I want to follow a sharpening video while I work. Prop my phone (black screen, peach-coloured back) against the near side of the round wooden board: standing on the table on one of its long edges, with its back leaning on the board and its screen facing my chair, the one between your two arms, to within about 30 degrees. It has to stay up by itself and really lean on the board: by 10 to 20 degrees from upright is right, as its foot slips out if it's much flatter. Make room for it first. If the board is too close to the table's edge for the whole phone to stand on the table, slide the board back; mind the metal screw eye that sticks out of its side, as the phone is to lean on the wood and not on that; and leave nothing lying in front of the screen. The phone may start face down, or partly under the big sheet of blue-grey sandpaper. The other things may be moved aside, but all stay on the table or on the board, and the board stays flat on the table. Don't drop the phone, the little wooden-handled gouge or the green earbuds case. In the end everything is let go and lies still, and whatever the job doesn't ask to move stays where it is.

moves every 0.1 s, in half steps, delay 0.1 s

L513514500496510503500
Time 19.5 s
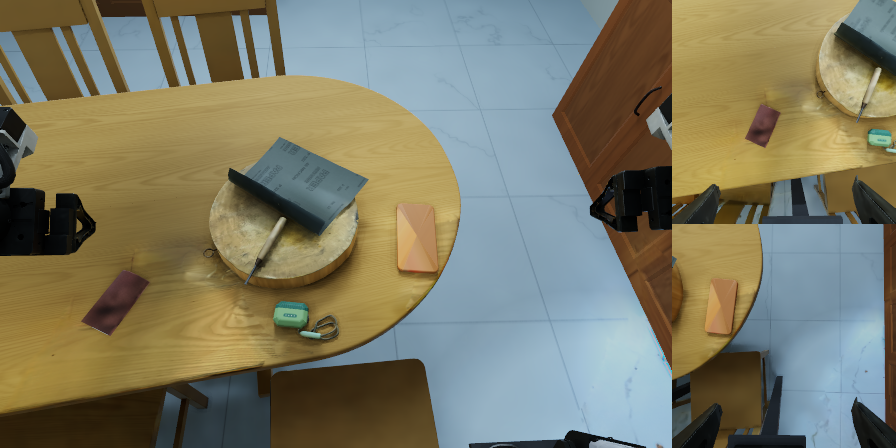C557 R591601322499588548600500503092 L414601315498587549600502501092

L527526500496520504500
L545546500491532509494
L558550500494542513494
L564550498495548515493
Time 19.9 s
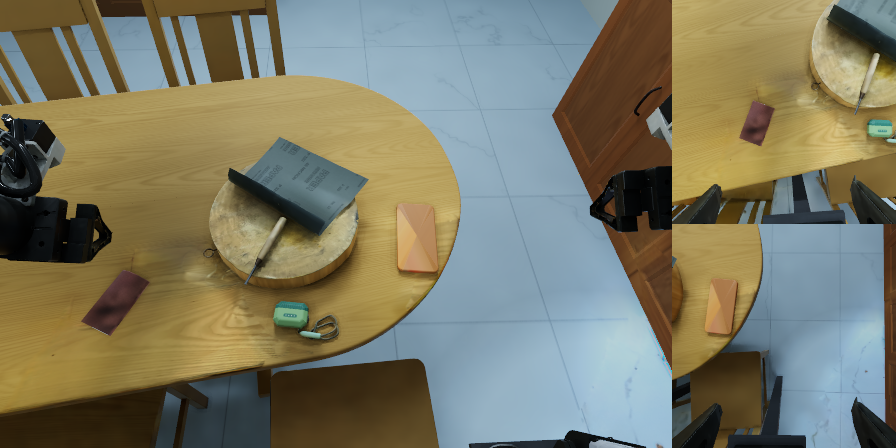C557 R591601322499588548600500503092 L420609316503590543599502489087

L563546495495550515500
L561548495495550515494
L561550495495550515500
L563552495495550515495
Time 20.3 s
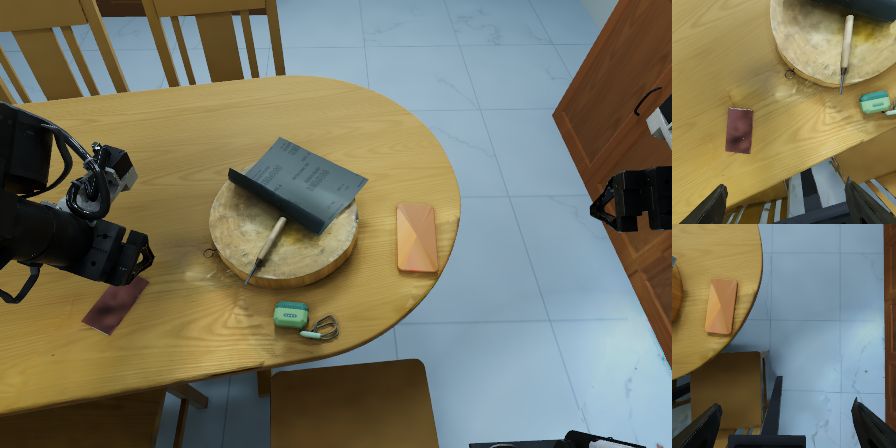C557 R591601322499588548600500503092 L431619315508593535593506464080

L562552497495552515500
L561554499495552515495
L560560501492552516500
L561564499490550515495
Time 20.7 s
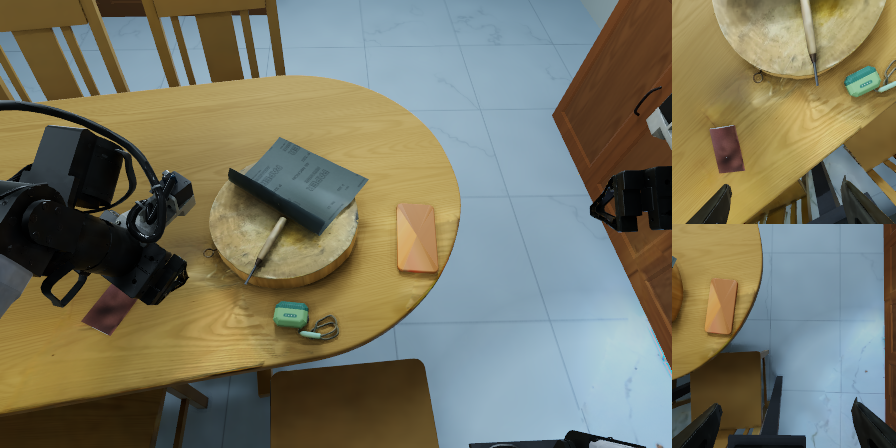C557 R591601322499588548600500503092 L441628315510595530580510440074

L561564499488550514500
L561562499488552514494
L562562502490552515500
L563564500491552513495
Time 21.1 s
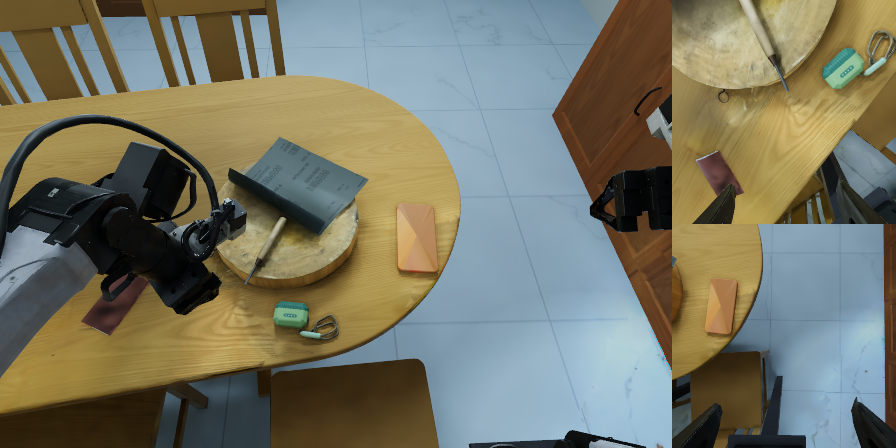C557 R591601322499588548600500503092 L452638315510597520561510422067

L562564497491552513500
L562564497488552514500
L562566497488554514500
L563564500491554513500
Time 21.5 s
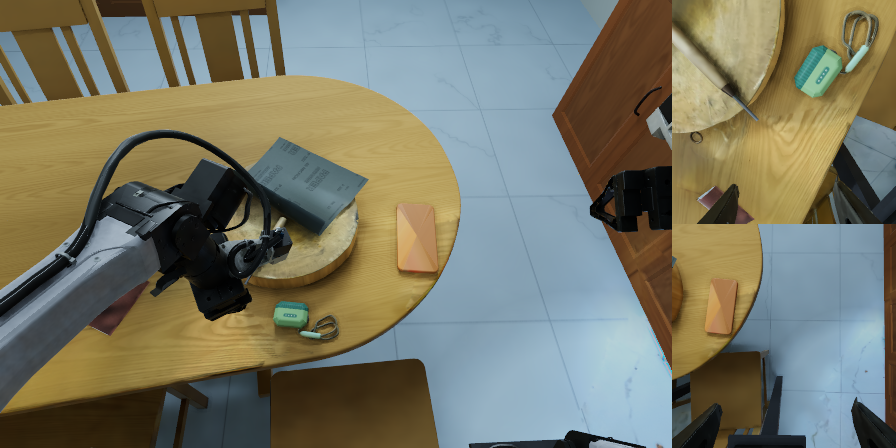C557 R591601322499588548600500503092 L462649314507599510538506408065

L562556502493552510500
L546536503496538507500
L541526507497534505500
L540518513501530503500
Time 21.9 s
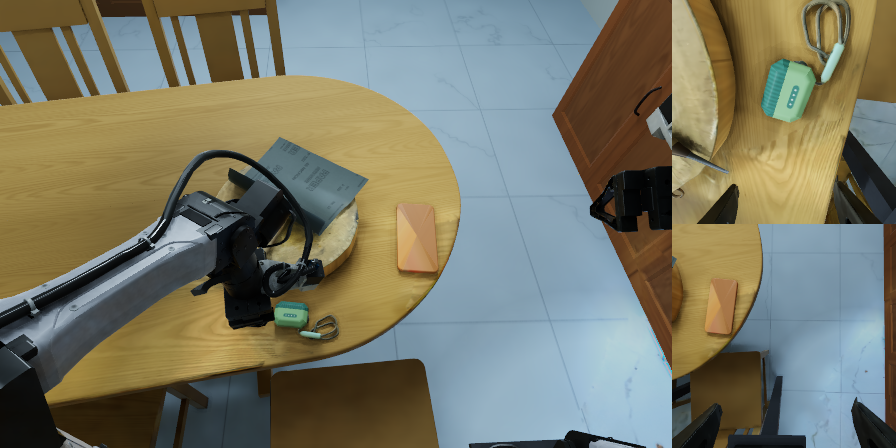C557 R591601322499588548600500503092 L468658313502600502519501402065

L543518512501530503500
L538518510501528503500
L530508511503520499500
L528506512503518499500
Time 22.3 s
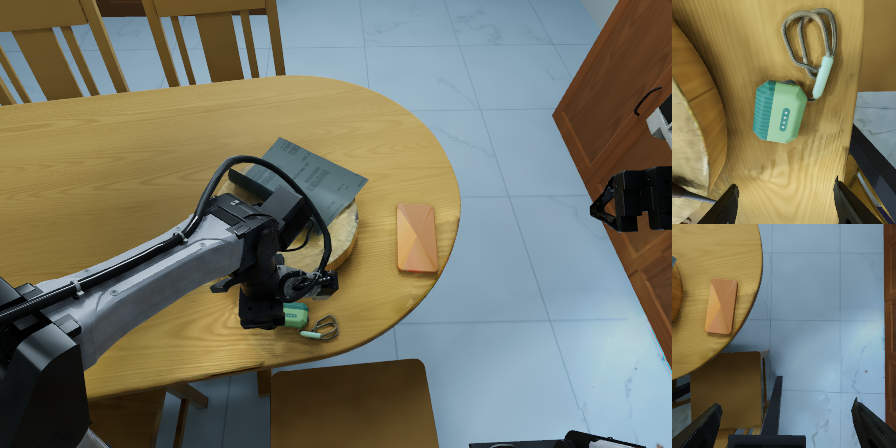C557 R591601322499588548600500503092 L472662313500600499508499400065

L528504512503516499500
L529508510503516499500
L527508509502516501500
L527508509503516499500
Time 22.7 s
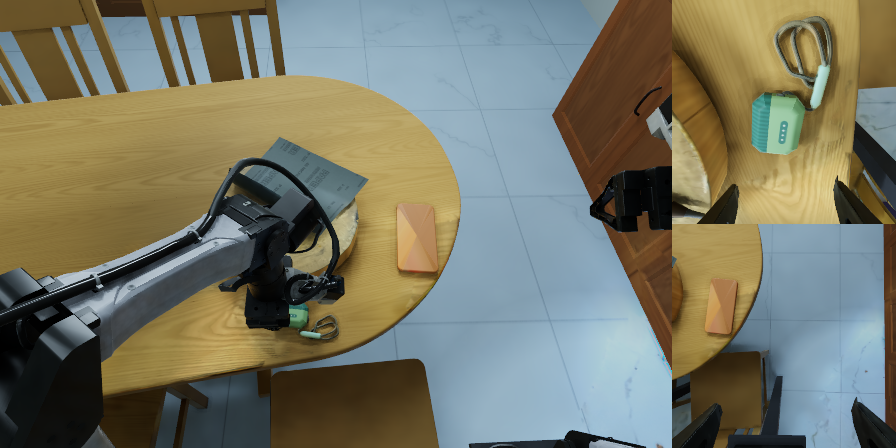C557 R591601322499588548600500503092 L475664313499600498502498400065

L527508509503516499500
L522504509503514499500
L520500510503510499500
L517496511504508497500
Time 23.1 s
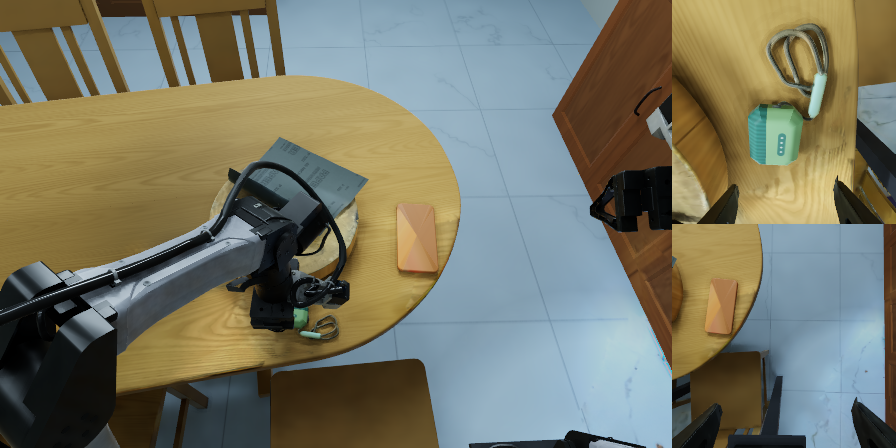C557 R591601322499588548600500503092 L476665314498600497498497400065

L515496510504506497500
L514496507504506497500
L514496507504506497500
L513498506503506499500
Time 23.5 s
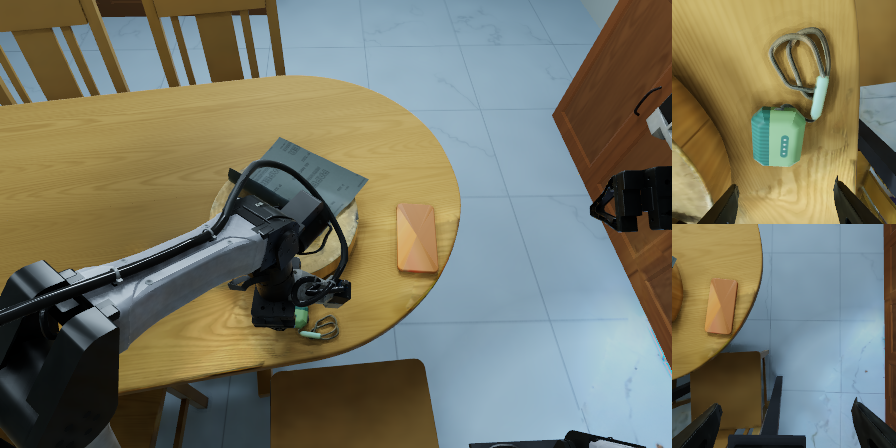C557 R591601322499588548600500503092 L477665314499600498496498400065

L507500504
L504500502
hold
hold
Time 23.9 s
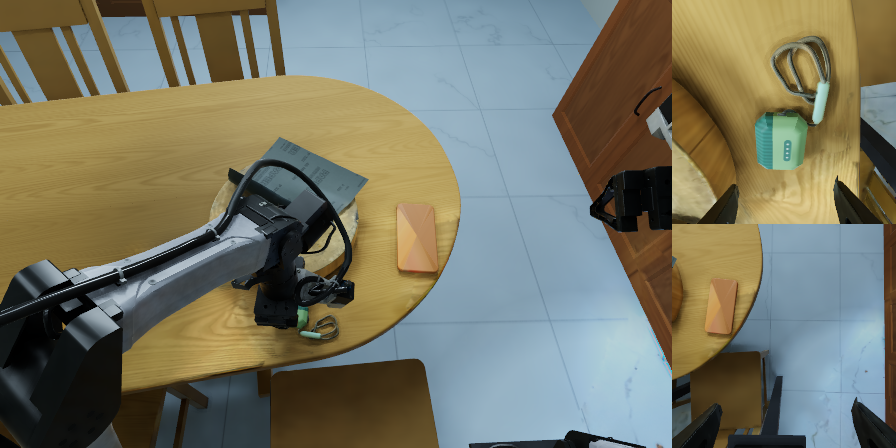C557 R591601322499588548600500503092 L478665315499600499494499400065

L501516503
L501532503500502500500
L496532496
L487536485496502504500
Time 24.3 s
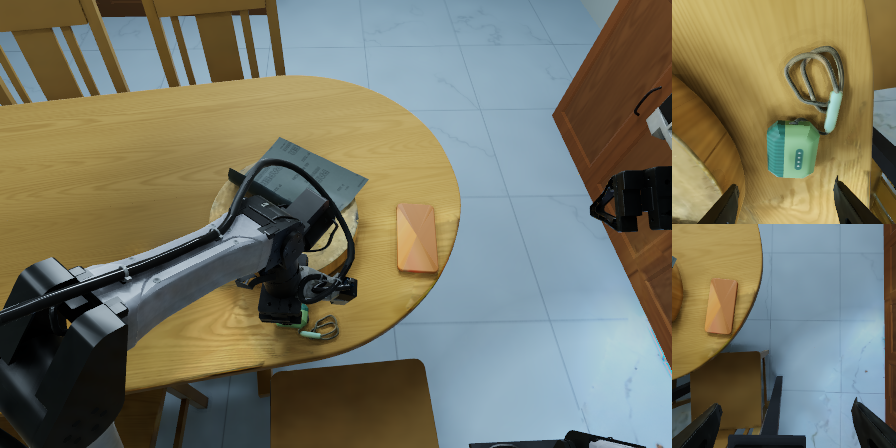C557 R591601322499588548600500503092 L480667317501600501493501400065

L487538485494500504500
L487538485494500504500
L487536482493500505500
L487530482494500504500
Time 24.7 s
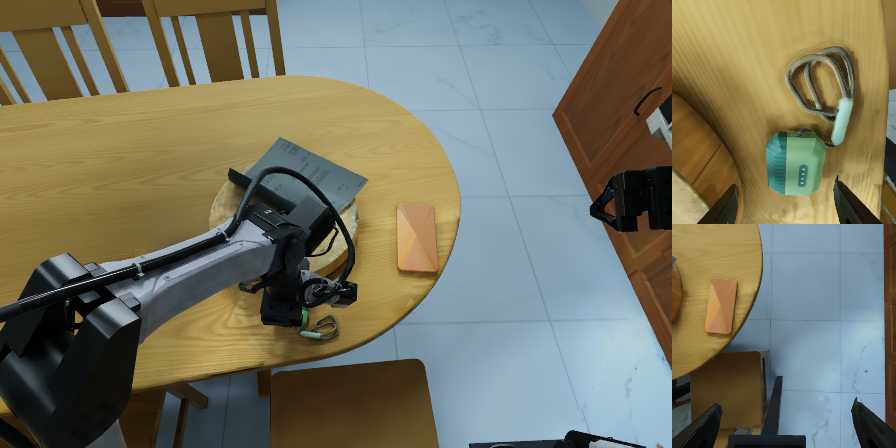C557 R591601322499588548600500503092 L480671317501600502493502400065

L488528483494500504500
L488528483494500504500
L487530482494500504500
L487528482494500504500
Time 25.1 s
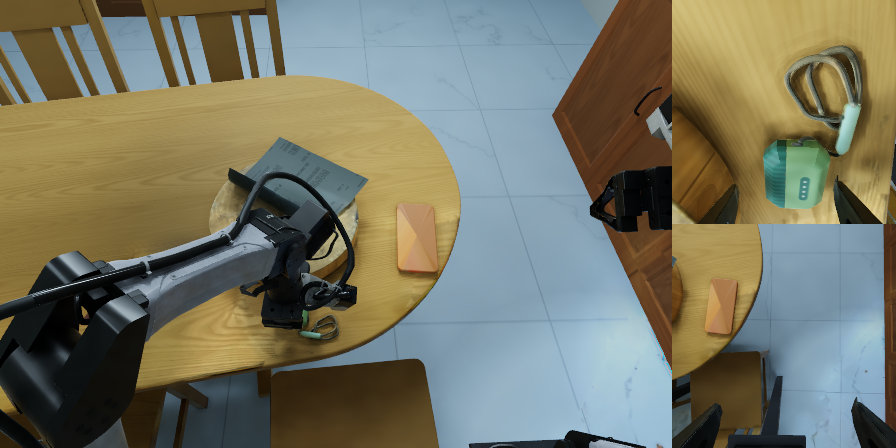C557 R591601322499588548600500503092 L480673317501600502493502400065

L487522482494500504500
L488518483494500504500
L488514483494500504500
L488514483494500504500
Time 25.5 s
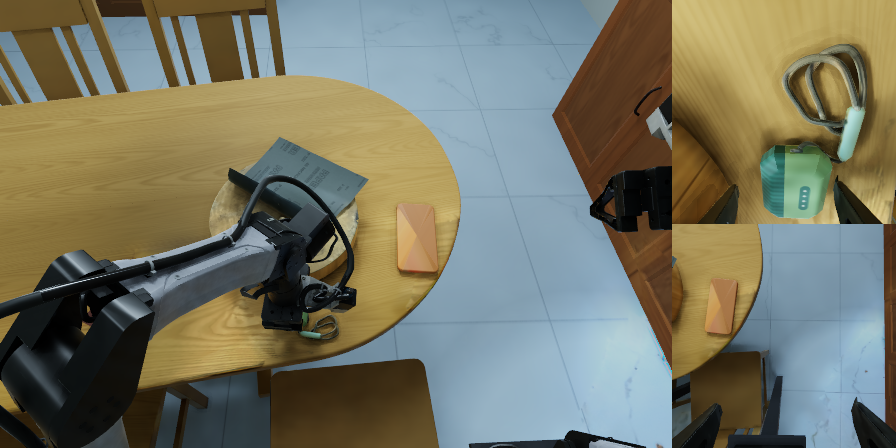C557 R591601322499588548600500503092 L480674317501600502492502400065

L488514483494498504500
L488514483494498504500
L491510487
L493506492
L496504496
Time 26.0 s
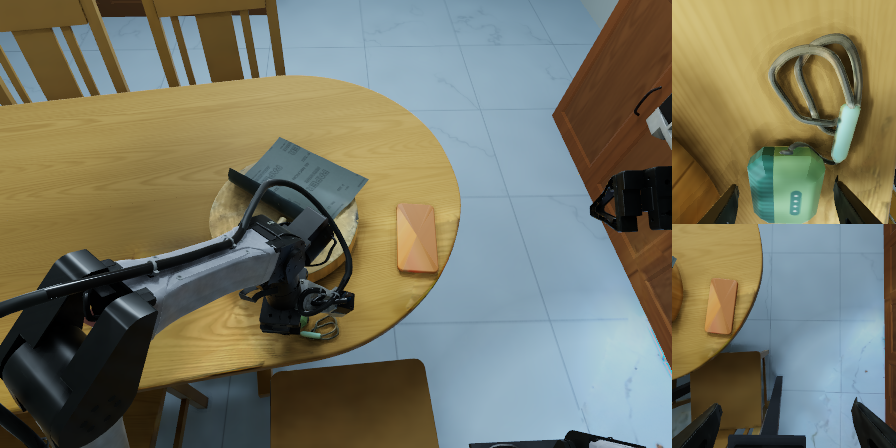C557 R591601322499588548600500503092 L478676315499600500492500400065

L497502496
hold
hold
L500500500500500500495
L500500500500500500495
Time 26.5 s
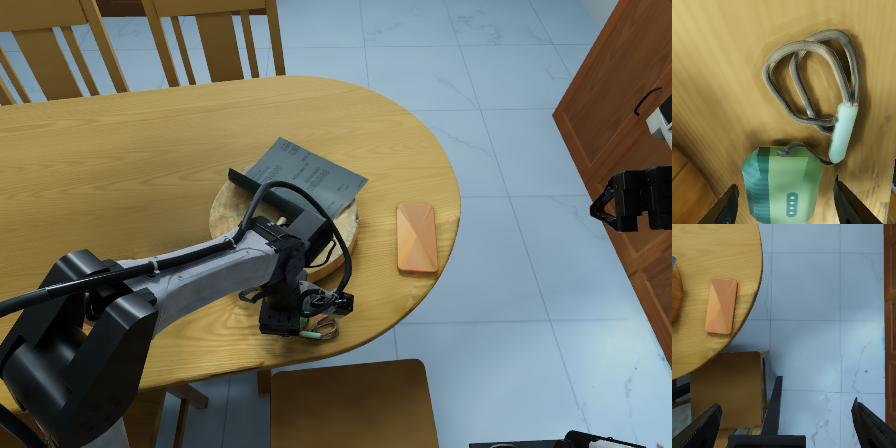C557 R591601322499588548600500503092 L478676315499600499492499400064

L500500500500500500490
L500500500500500500490
L500500500500500500490
L500500500500500500490
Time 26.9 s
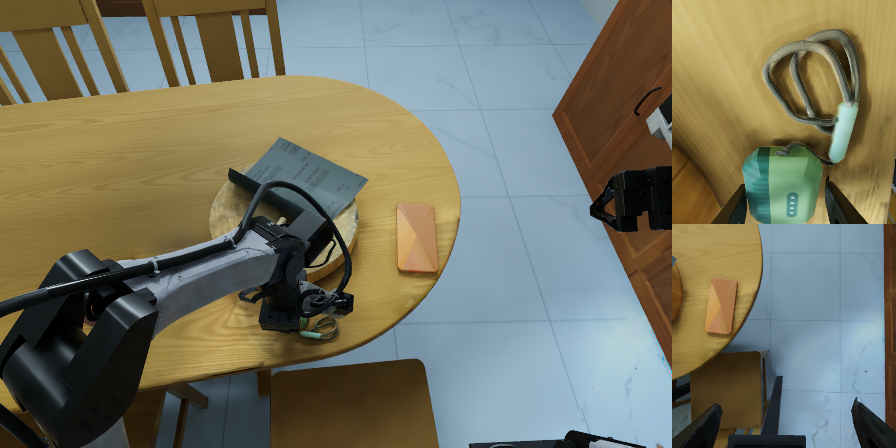C557 R591601322499588548600500503092 L478676315499600499492499400049

L500500500500500500490
L500500500500500500490
L500500500500500500495
L500500500500500500495
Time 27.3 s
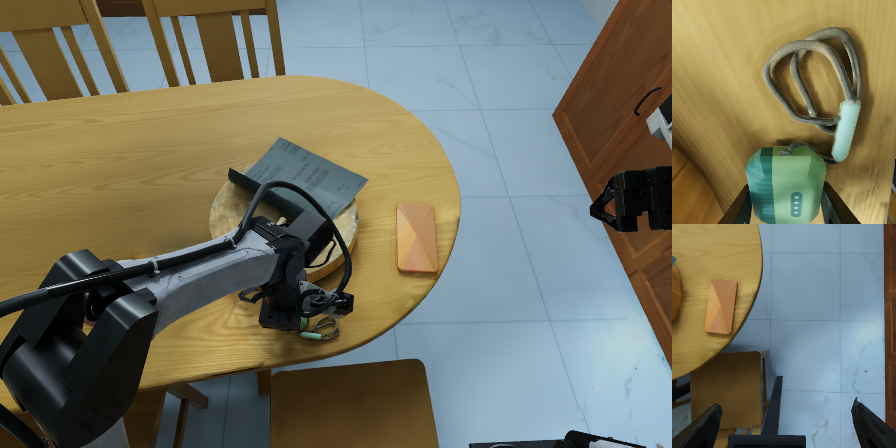C557 R591601322499588548600500503092 L478676315499600499492499400046

L500480500500500500495
L500460500500500500505
L503440504
L513422515507500495500
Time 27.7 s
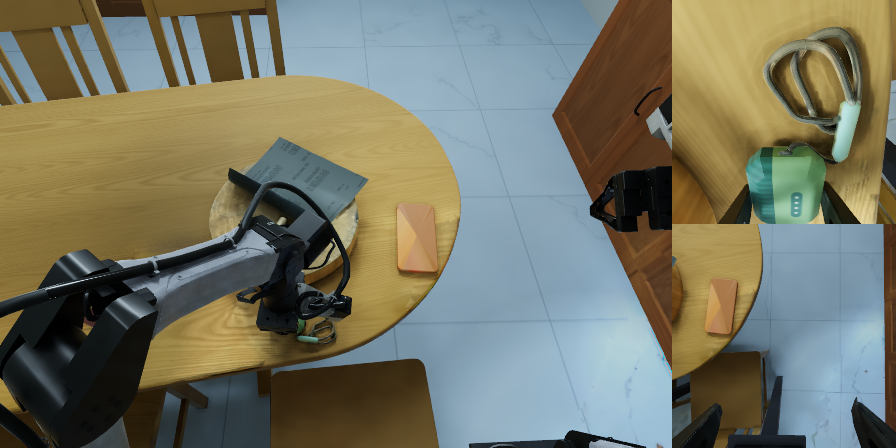C557 R591601322499588548600500503092 L476675312495600494492494400046

L517430524512500490500
L517444524514500489500
L515456519512500490500
L513458518511500492500
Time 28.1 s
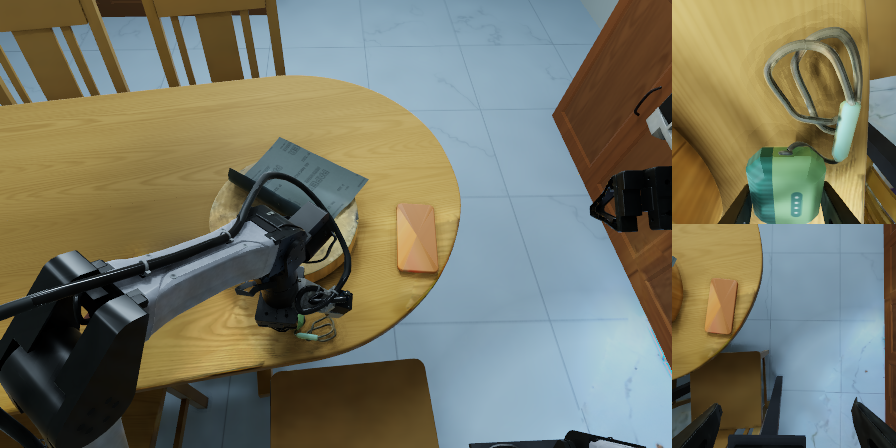C557 R591601322499588548600500503092 L477671313496600495492494400046

L513458518511500492500
L513460518512500490500
L511466514511500492500
L507478508507500495500
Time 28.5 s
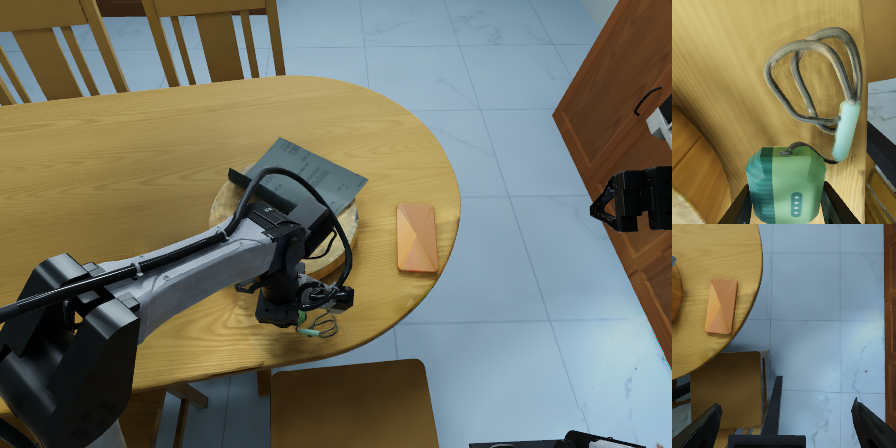C557 R591601322499588548600500503092 L478667315498600498492498400046

L504490504
hold
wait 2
L472504497500494500500
L447504494500486500500
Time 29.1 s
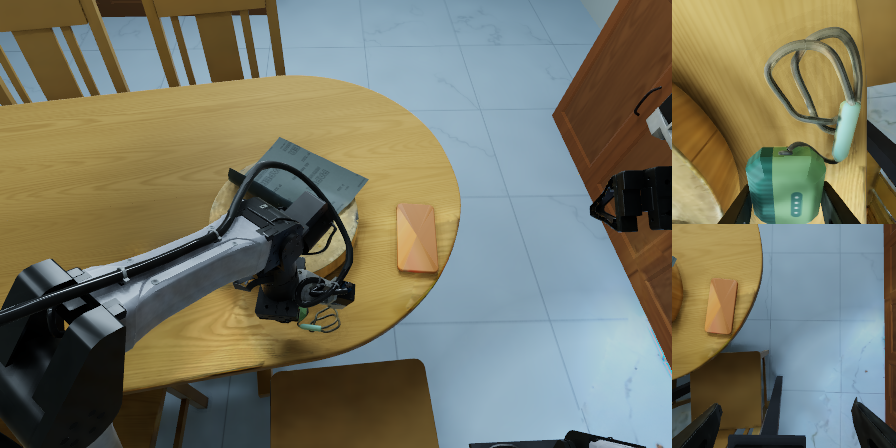C557 R591601322499588548600500503092 L478666315500600500492500400046

L420508485497482501500
L405512488497478501500
L411516487496480503500
L412518483496480503500
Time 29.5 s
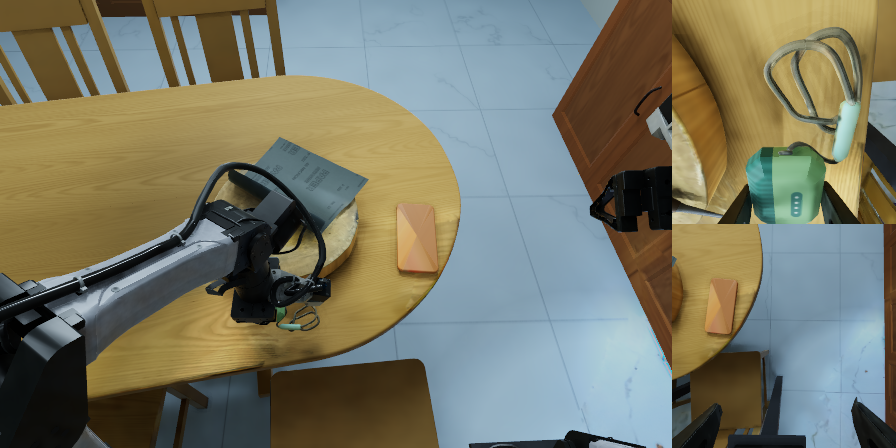C557 R591601322499588548600500503092 L467665314500600500503500400046

L412518483497482501500
L412518483497482501500
L412516483497484501500
L411518480497484501500
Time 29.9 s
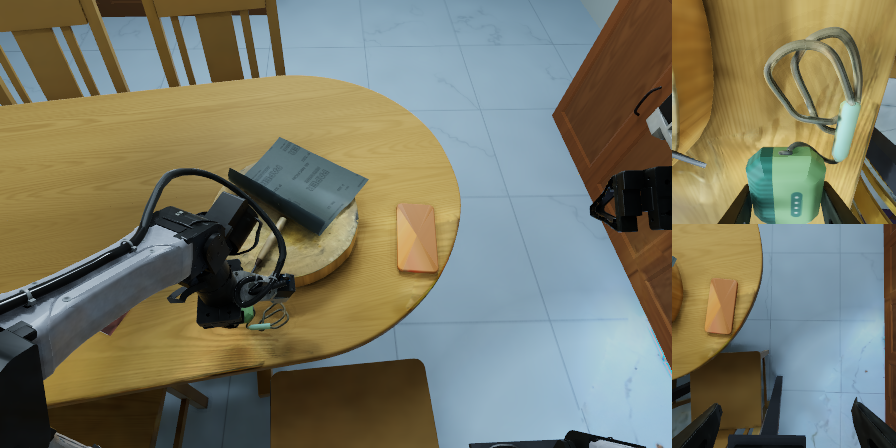C557 R591601322499588548600500503092 L452666313500600500517500401046

L415518482496486503500
L416520480495486502500
L414524480495486502500
L420526480496486500500
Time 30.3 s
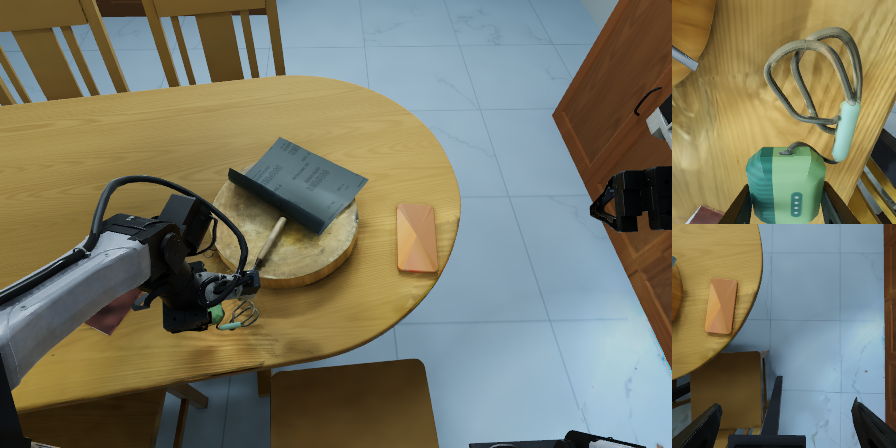C557 R591601322499588548600500503092 L438667311500600500529500404046

L434538480497490501500
L443550480497492501500
L462554477493498501500
L478550478491500500500
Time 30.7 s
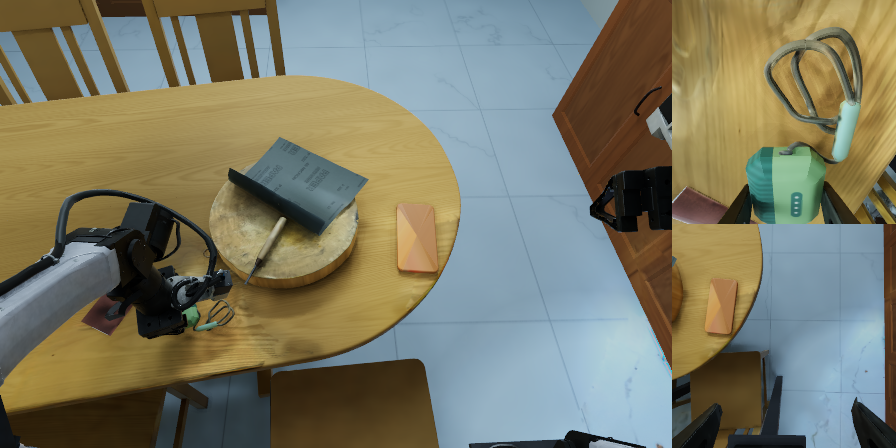C557 R591601322499588548600500503092 L429671311500600503536503407046

L490540479491504500500
L494536477488502501500
L494534477488502501520
L493532479488502501520
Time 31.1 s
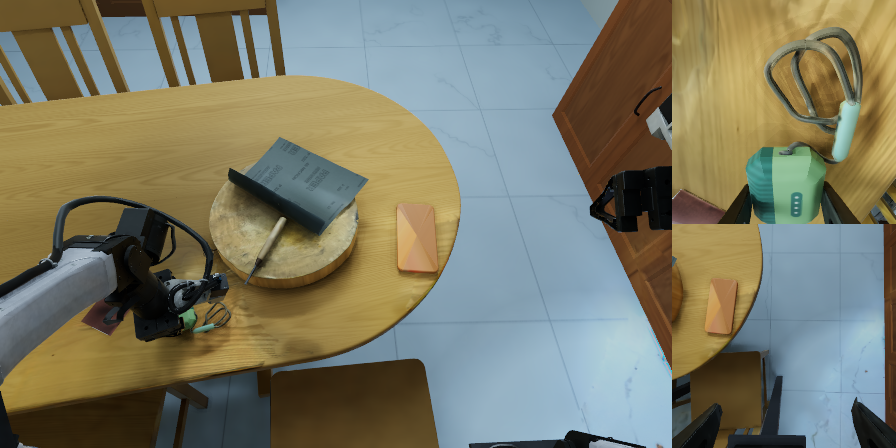C557 R591601322499588548600500503092 L428672311500600504535504407050

L494532477488502501512
L494532477488502501500
L495526479489500499500
L496514489
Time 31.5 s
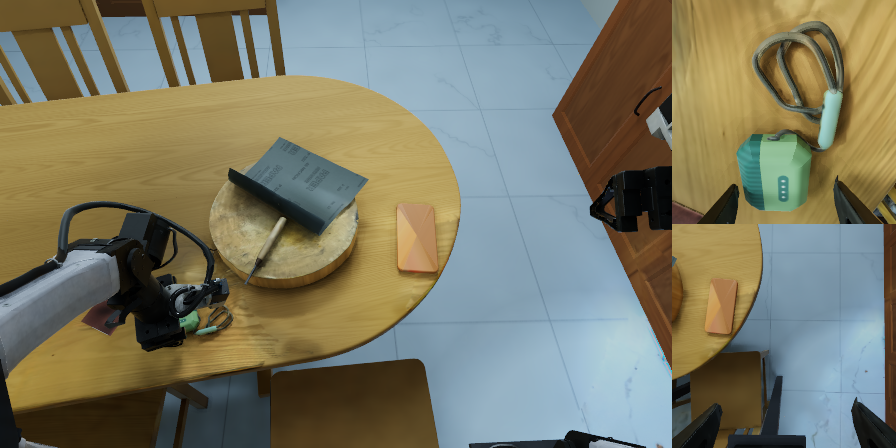C557 R591601322499588548600500503092 L428675309500600501535501406065

L499478497
L503446499
R490512506498500499500 L513424509507506495500
R480524513496502500500 L523408529521512490500
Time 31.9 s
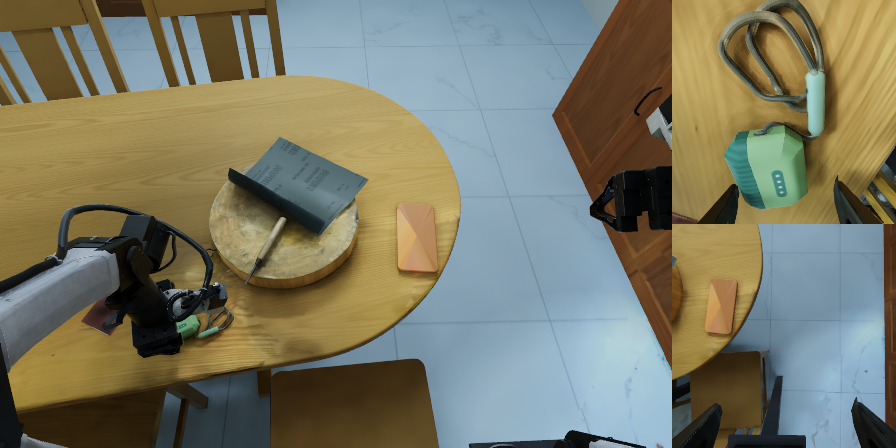C557 R591602322499588548600500504092 L428674306500600494535495406065

R469540522493504501500 L543420535529522483500
R464550527493506501500 L558438536529528477500
R463556529491510500500 L572454529529536474500
R464556527489512499500 L581458531530540470500
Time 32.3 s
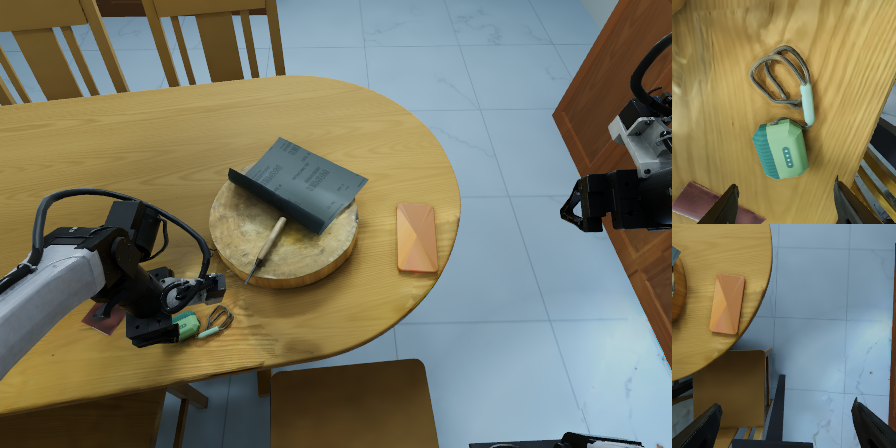C557 R584610326496590544600501506092 L433664310508600505525502403065

R464554527491512500500 L582458528531540469500
R466556528491512500500 L582462519529540468500
R464556527491512500500 L584466511525542468496
R463556529489512499500 L585468509525542468500
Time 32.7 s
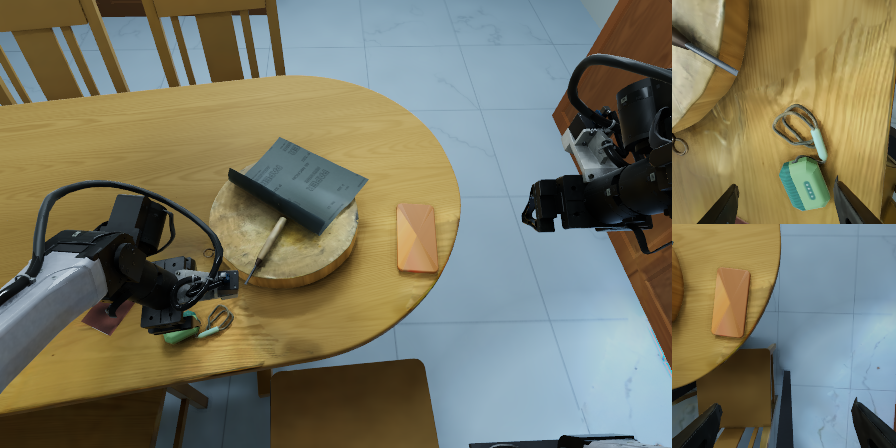C557 R577618330497592540600501505092 L442661315522596516510514401064

R463556529491512500500 L585466509525542468500
R462556530492512498500 L585464509527542469500
R463556529492512498500 L586462507527544469500
R462556528492510498500 L585462504527544469500
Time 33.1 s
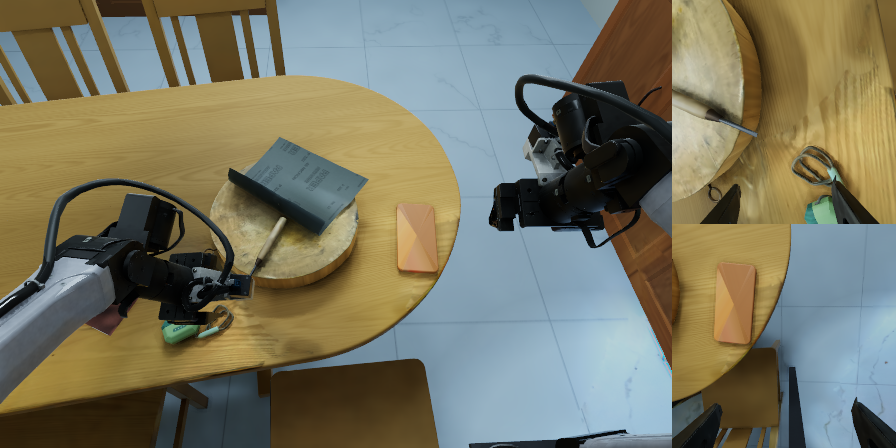C557 R569629336498594534600502502092 L454658319541588523492528404062

R463556529492510498500 L585464504525544468500
R462556528492510498500 L584466502523544467500
R461556530492510498500 L585468500523544467495
R461556530489510499500 L586474498521544468495
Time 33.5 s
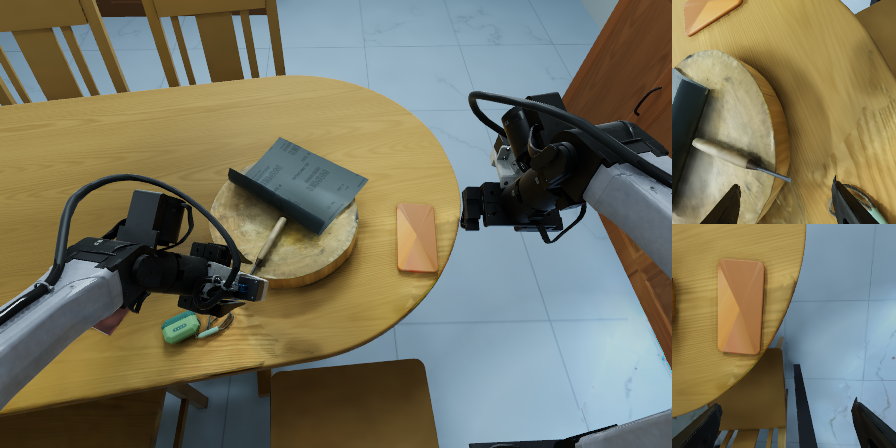C557 R561639341498596528600502500092 L465653323558577526479545414060

R462554532492510498500 L585478495518544469500
R459548538496510500500 L582478496518544469500
R455538545500508500500 L582474496520544470500
R454534547500508500500 L583468499521544468500
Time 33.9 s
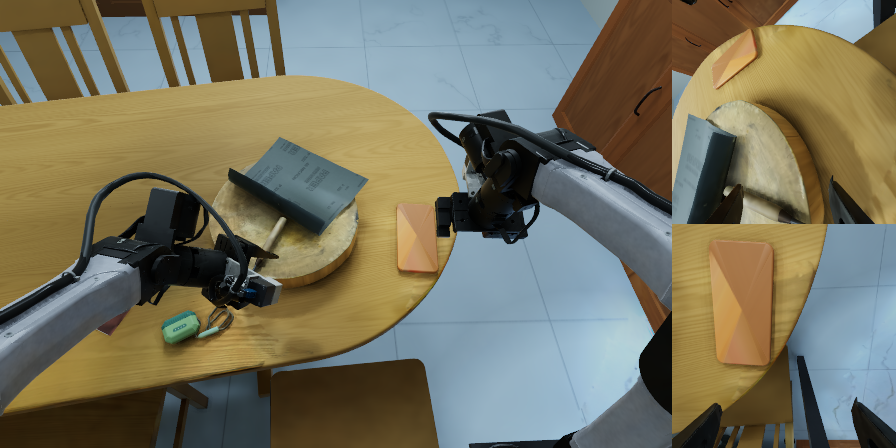C557 R556650343500598520600501498092 L474652324571567523471557423058

R454536547499508502500 L584462502522544469500
R455534545499508502500 L581458504522542469500
R468520538502508501500 L562460502517532475500
R470514534504506502500 L554462500516530477500
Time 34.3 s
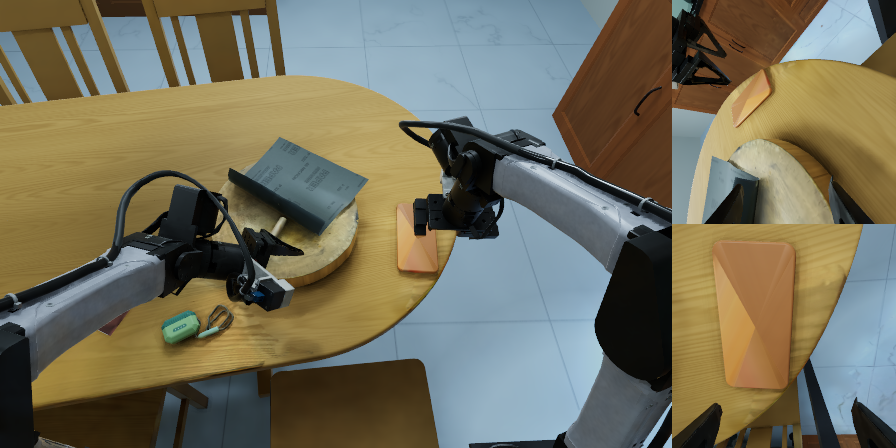C557 R549659348501599514600500496092 L485650326583554514465569437058

R470510534504506502500 L553464502515526479500
R470512534504506502500 L553464502514526480500
R472512529 L547468499511524483500
R482504522 L536470500509518487500
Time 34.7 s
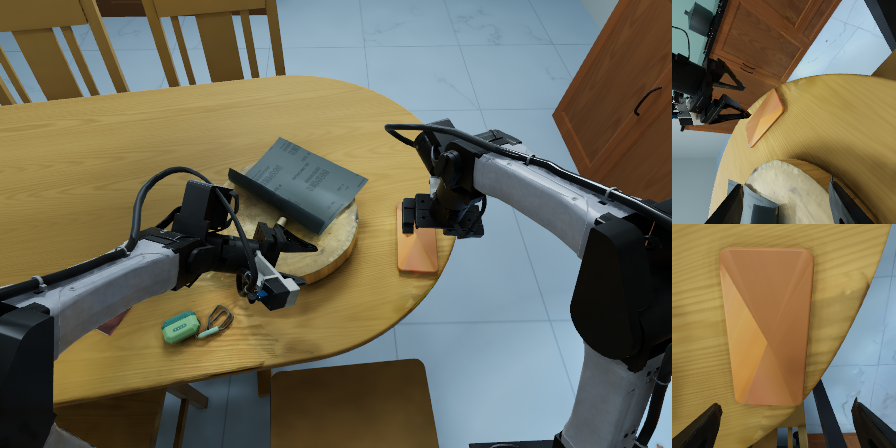C557 R546663351501599513600500495092 L490649327587548509465575444058

R482500522504504502500 L531472500509516487500
R483498525 L532472498508514488500
R481502524 L534474499508516488500
R481504520 L534474499508516488500
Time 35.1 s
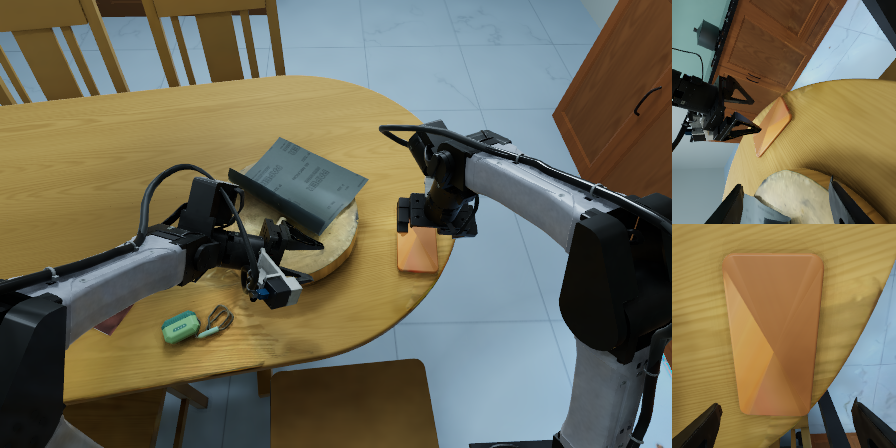C557 R544665352501599513600500494092 L493647328590543505465579449058

R479504519502502501500 L533474501508516488500
R481502520 L530476499508514488500
R485498517 L526476497506510492500
R489494513 L521478495504508493500
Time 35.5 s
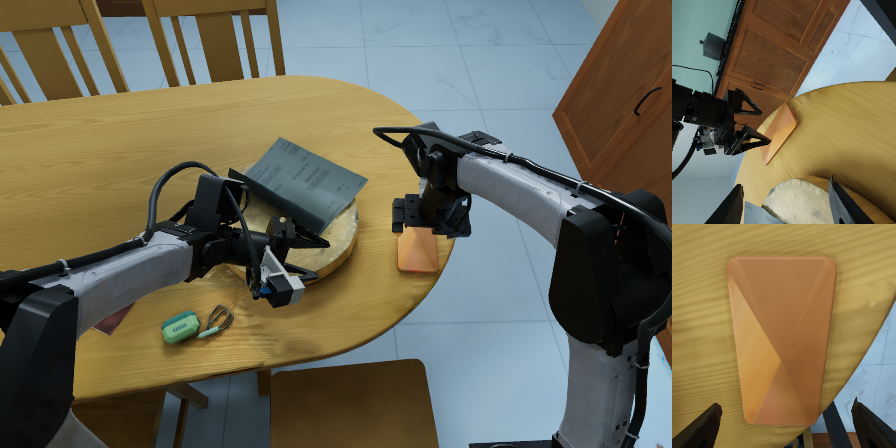C557 R542667353501599512600500494092 L495647328591541503466581453058

R491490513 L520480496503508495500
R491490513 L517480497503508495500
R491490513 L517480497503506495500
R494494508 L513486496500506496500
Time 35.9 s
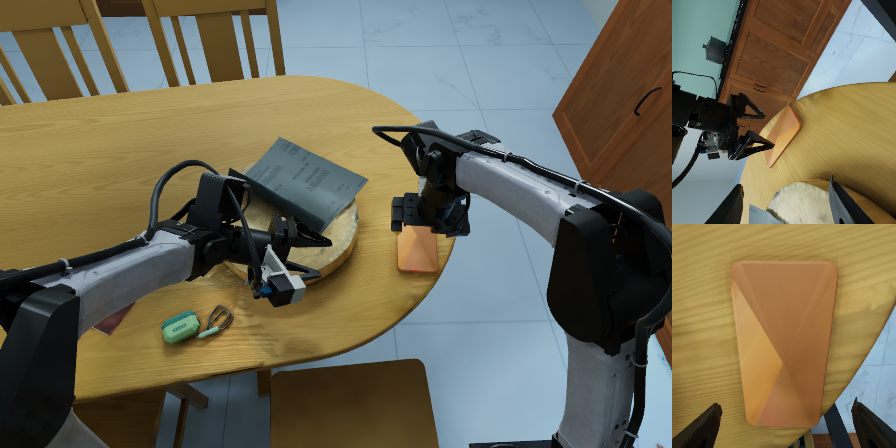C557 R542666355500599513600500493092 L496645328592539502466583455058

R496498503 L509492496
L504494500
hold
hold
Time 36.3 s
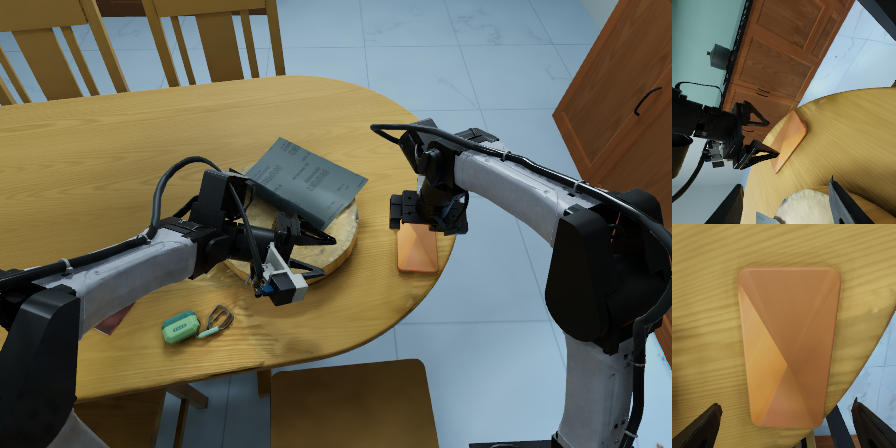C557 R541666355500599513600501493092 L497644328593537501467584456058

hold
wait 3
R505512498
R508522497
R511536496500502500500
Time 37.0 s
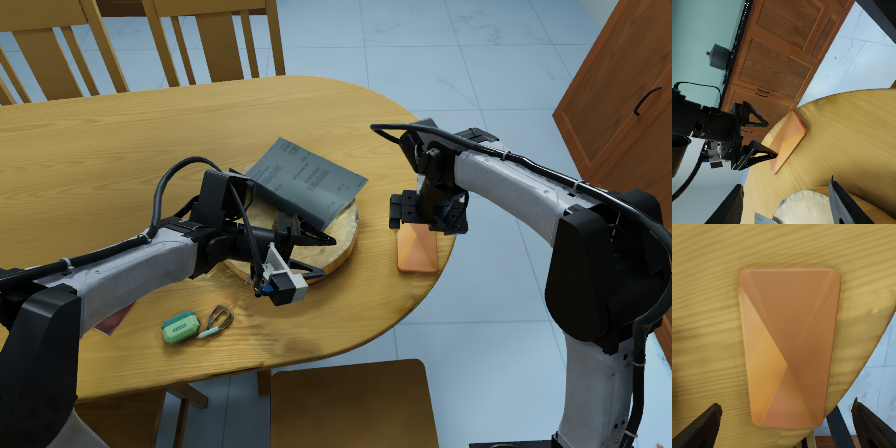C557 R541666355500599514600501493092 L497644328593538500466583456058

R515546487
R517544484495502497500
R514540485495502497500
R511538487495500497500
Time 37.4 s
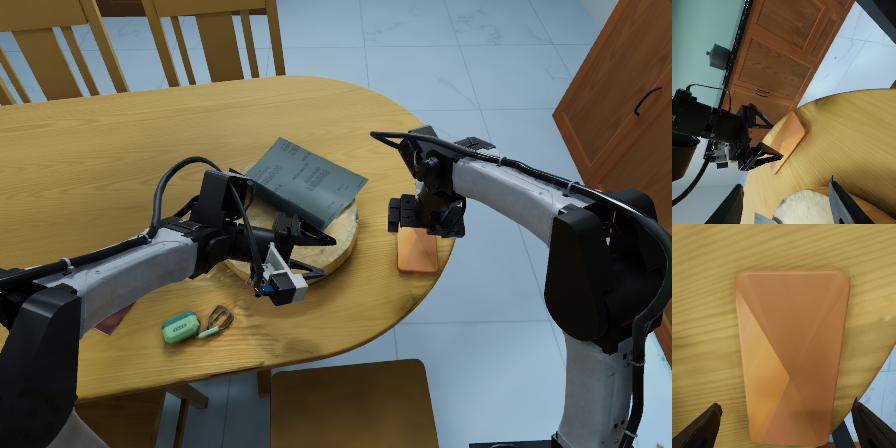C557 R541670356499599516600502493092 L497644328593538500466583456058

R510536489
R510536489
R511530487
R510528489
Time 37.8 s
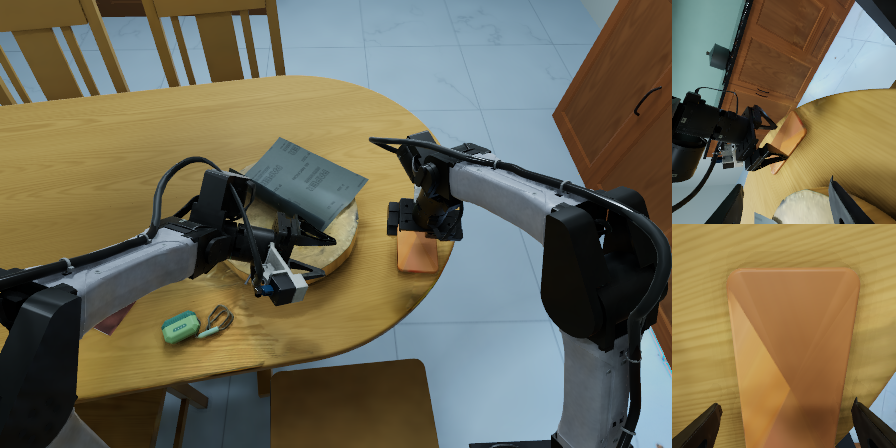C557 R541673356500599515600502493092 L497644328593538500466583456058

R508530493
R508528493
R509524491
R511516492
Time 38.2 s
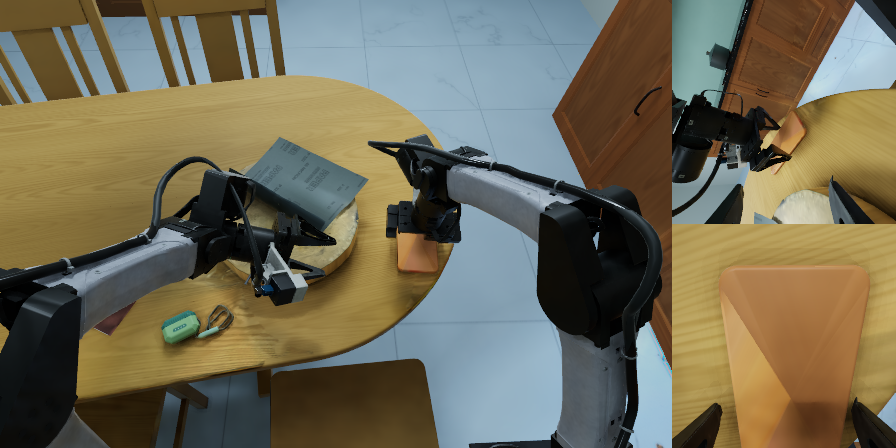C557 R541675356500599515600501493092 L497644328593538500466583456058

R511514492
R509512491
R507508495
R505502498
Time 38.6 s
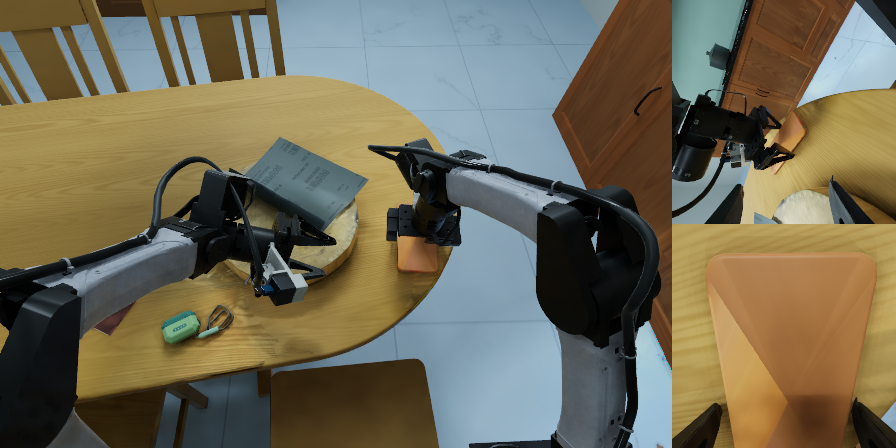C557 R541677355500599514600501493092 L497644328593538500466583456058

R504502500
R504500500
R504500500
R504502500
R504502500
R503502499
R503502499500502500460
R503500499500502500460
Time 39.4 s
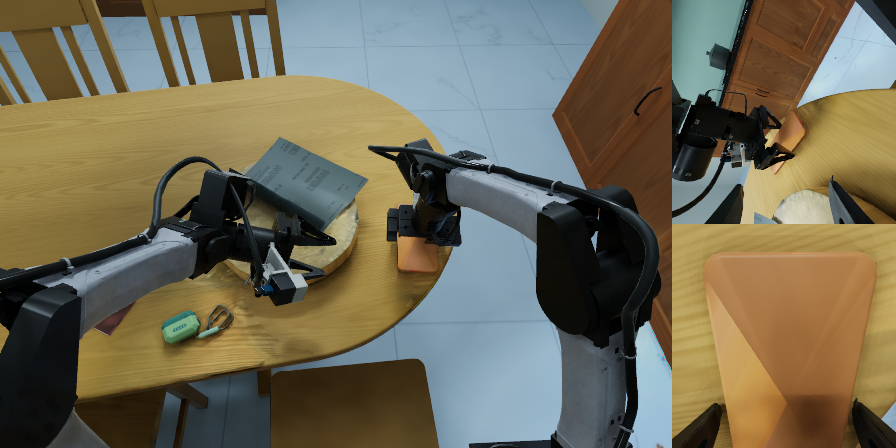C557 R542677355501599514600500493081 L497644328593538500466583456058

R499500497499500502460
R499500497499500502460
R497500496499500502460
R495480493498498504490
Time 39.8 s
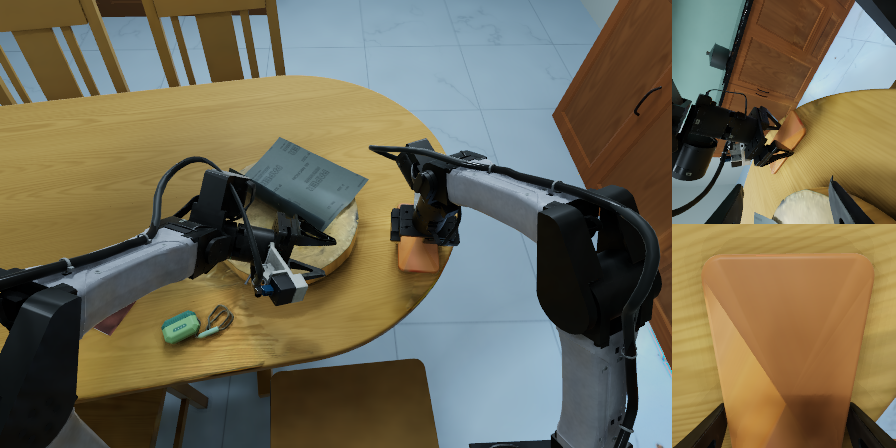C557 R542677355501599514600500493082 L497644328593538500466583456058

R492460489497494505490
R480444477494486513490
R470430467493476519490
R453422463493468528490 L498500499
R441416462496462534490
